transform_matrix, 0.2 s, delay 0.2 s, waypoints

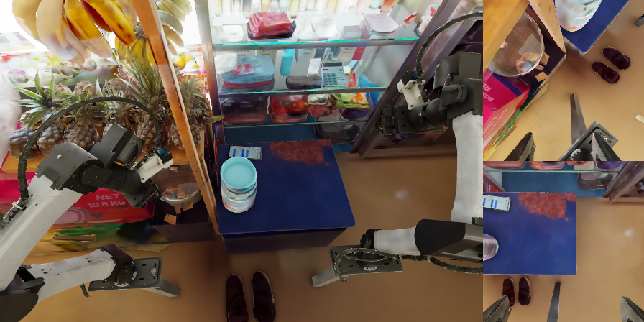R 276 -416 940, 49 -1 -87, 0 -100 1, 93. L 167 241 860, 23 -22 -95, -76 -64 -4, 50. Camera -135 11 1463, 53 -2 -85, -6 -100 -1
right matrix: 0.872 -0.001 0.489 0.276 0.003 -1.000 -0.008 -0.416 0.489 0.008 -0.872 0.940; gripper: 0.093
left matrix: 0.601 -0.764 0.235 0.167 -0.733 -0.644 -0.219 0.241 0.319 -0.041 -0.947 0.860; gripper: 0.050

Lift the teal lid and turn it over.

left matrix: 0.357 -0.920 0.162 0.174 -0.912 -0.380 -0.152 0.181 0.201 -0.094 -0.975 0.830
